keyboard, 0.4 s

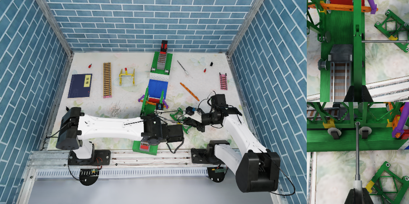R 183 780 327, -76 63 13, 19 3 98, 11. L 31 720 270, 8 86 50, 99 1 -17, 11. Camera 890, 2 87 49, 100 -2 0

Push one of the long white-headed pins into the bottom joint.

R> d8 r1 s1 x11 L> e1 x11
